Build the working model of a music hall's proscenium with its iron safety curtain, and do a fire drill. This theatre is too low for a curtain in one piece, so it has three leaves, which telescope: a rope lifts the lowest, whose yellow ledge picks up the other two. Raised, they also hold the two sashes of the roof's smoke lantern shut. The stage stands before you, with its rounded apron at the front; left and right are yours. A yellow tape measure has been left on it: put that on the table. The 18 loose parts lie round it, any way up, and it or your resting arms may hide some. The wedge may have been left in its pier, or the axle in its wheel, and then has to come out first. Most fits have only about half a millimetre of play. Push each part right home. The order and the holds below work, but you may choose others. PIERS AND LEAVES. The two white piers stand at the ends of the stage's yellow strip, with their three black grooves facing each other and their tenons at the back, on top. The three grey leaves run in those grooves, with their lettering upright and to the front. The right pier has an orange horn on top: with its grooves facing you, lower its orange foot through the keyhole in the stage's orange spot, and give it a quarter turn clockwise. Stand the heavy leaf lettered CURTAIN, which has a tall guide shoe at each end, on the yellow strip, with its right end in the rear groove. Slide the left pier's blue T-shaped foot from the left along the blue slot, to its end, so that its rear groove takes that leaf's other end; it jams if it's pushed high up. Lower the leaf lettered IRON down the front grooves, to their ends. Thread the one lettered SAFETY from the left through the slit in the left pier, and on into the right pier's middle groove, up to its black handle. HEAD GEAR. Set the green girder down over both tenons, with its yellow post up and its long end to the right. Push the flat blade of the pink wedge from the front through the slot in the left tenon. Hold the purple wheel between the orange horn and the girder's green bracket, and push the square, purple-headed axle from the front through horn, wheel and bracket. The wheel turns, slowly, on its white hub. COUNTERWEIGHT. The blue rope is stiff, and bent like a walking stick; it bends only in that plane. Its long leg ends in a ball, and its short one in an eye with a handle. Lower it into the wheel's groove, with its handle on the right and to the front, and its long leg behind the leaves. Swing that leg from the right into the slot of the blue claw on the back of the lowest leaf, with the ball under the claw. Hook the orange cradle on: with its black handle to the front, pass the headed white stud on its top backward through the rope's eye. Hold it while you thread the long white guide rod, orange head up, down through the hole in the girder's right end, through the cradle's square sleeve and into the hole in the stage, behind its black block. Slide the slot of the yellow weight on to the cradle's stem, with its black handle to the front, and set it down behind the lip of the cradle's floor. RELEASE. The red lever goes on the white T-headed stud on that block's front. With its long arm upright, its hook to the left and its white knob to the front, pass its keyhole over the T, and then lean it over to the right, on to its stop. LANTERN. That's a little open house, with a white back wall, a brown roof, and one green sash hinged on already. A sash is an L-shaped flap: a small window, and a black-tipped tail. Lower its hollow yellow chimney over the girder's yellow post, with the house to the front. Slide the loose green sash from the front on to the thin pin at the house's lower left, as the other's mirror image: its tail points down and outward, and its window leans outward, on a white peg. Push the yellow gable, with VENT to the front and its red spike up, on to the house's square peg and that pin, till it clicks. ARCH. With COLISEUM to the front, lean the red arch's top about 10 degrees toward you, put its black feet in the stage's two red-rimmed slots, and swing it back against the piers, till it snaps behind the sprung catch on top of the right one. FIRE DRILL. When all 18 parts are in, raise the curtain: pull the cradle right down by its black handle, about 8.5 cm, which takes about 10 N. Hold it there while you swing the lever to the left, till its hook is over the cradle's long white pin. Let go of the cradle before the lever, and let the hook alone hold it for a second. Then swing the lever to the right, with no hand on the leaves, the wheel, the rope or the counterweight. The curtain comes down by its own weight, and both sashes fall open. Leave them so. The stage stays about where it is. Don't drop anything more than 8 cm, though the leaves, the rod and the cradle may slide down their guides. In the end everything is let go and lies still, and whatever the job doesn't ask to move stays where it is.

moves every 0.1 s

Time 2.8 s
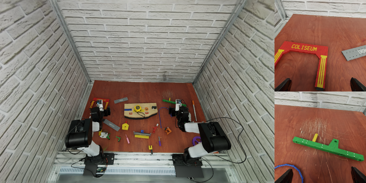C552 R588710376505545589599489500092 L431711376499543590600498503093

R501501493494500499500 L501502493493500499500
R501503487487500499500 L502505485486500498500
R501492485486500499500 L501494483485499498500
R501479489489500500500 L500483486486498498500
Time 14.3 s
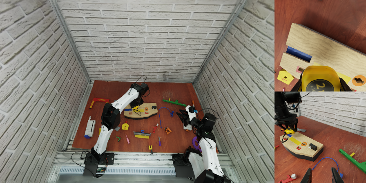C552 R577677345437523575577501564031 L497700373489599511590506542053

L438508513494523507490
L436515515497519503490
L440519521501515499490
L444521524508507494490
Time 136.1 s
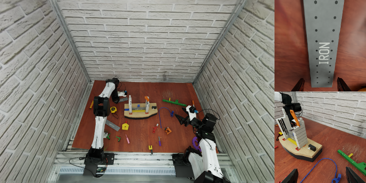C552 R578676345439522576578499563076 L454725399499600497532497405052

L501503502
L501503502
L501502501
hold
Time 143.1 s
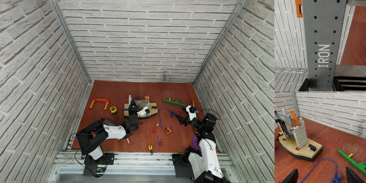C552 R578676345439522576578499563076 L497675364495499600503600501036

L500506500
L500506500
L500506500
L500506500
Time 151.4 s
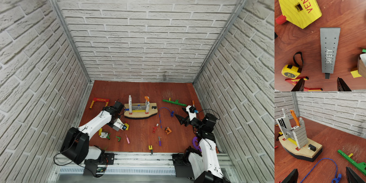C552 R578676345439522576578499563076 L456711339483597520447508415051

L489513500488496499500
L491515497491499500500
L493516497493501501500
L496512495495502501500
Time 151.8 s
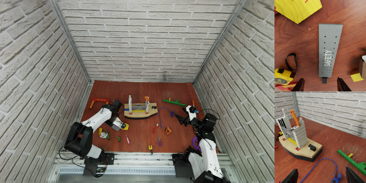C552 R578676345439522576578499563076 L453714341482597514451503413051

L497509493495502501500
L497506491495502501500
L497504491494502501500
L497504491494502501500
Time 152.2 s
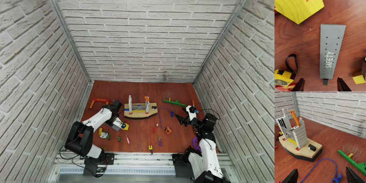C552 R578676345439522576578499563076 L453715341482597515451504413051

L497504490494502501500
L497504490494502501500
L497503491495501501500
L498502493496501500500
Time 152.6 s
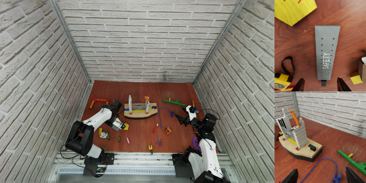C552 R578676345439522576578499563076 L453716340482598511450500414051

L499501495
L500500498
hold
hold
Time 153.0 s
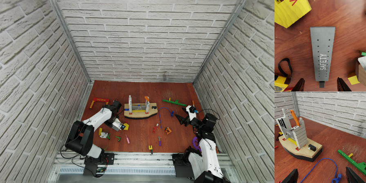C552 R578676345439522576578499563076 L453716339482598509449499414051

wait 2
L498508501
L497515501
L497518502
L499516505
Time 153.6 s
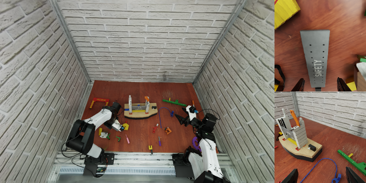C552 R578676345439522576578499563076 L451720337481598506449496414051

L501512509504500499500
L501510510504500499500
L501508509503500499500
L500508508503500499500
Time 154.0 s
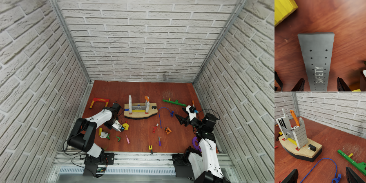C552 R578676345439522576578499563076 L451724338481598507450496414051

L500508507503500499500
L500506506
L501505506
L501505507
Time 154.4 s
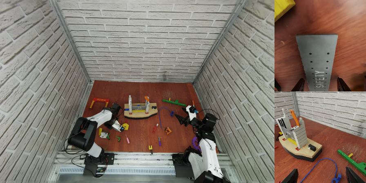C552 R578676345439522576578499563076 L450726338481598508450497414051

L501504506
L501503505
L501501505
L501500504
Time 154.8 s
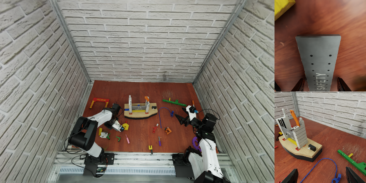C552 R578676345439522576578499563076 L450727339482598508450498414051

L501500504
L501500504
L501500503
L501500502
hold
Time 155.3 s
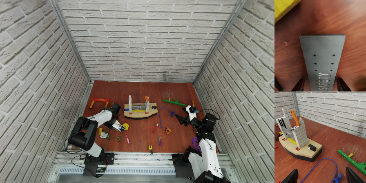C552 R578676345439522576578499563076 L451727339482598509449499414051

hold
hold
hold
L500500500500500500460
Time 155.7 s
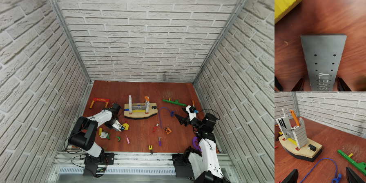C552 R578676345439522576578499563076 L451727339482598510449499414043

L500500500500500500460
L500500500500500500465
L500500500500500500465
L500500500500500500465
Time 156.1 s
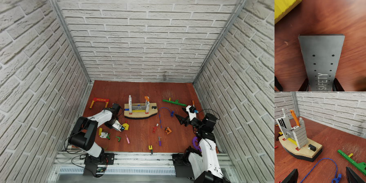C552 R578676345439522576578499563076 L451727339482598510449499414036

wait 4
R497505499502500493500 L498490491496498501490
R494509499505499486500 L497479482492497501490
R487511496509497478500 L505469483494489497490
R483510494513496473500 L514461491498482493490
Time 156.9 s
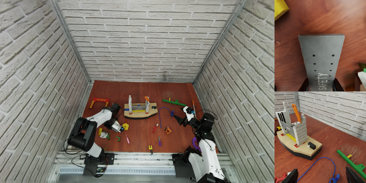C552 R574677344439525575574486565076 L451723336482598503453494412036

R477508491517493469460 L527459499502471488490
R474509490519491466460 L535461500503463484490
R471510488520489466468 L542463498500458482490
R471510488521488465488 L545462498499454480490
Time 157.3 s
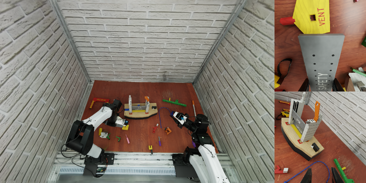C552 R564677341436528572557455569031 L459714337493600502478501402036

R471509488522488466493 L547462499497454480490
R471507488523487466500 L548463500495454481490
R471505489524487467500 L548464499492455481490
R472501490526487468500 L548465499489455481490
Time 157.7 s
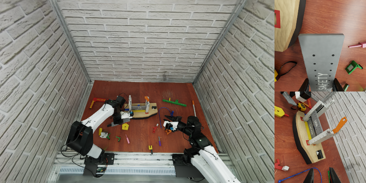C552 R550679334431535563520424562025 L474704338513599500524497403036

R472495491528487469500 L548468499486455482490
R471492492529487470500 L548471498483456483490
R471490493530488471500 L548471498481458484490
R470491494531488472500 L548470499480459485490
